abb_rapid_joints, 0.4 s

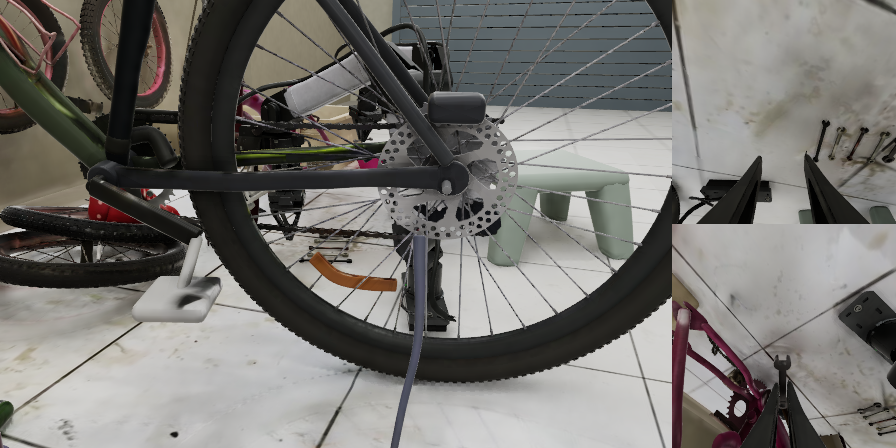R joints -52 63 63 -80 1 91, 115 -459 188, 10 -14 -98, -59 79 -17, 7. L joints -27 98 73 -67 1 -27, 262 177 101, -3 1 -100, 2 -100 -1, 41. Camera 118 1237 470, 4 -95 -32, -100 -5 0
T_ROB_R: MoveAbsJ [-52.4,63.2,63.2,-80.3,0.5,91.3], vmax, fine, tool0;
T_ROB_R: g_MoveTo 7.0;
T_ROB_L: MoveAbsJ [-26.9,97.7,72.5,-67.0,0.8,-27.5], vmax, fine, tool0;
T_ROB_L: g_MoveTo 41.4;

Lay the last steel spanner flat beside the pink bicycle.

T_ROB_R: MoveAbsJ [-40.7,54.1,68.6,-84.5,1.4,91.1], vmax, fine, tool0;
T_ROB_R: g_MoveTo 0.0;
T_ROB_L: MoveAbsJ [-18.4,96.4,72.8,-66.9,1.0,-17.9], vmax, fine, tool0;
T_ROB_L: g_MoveTo 47.9;
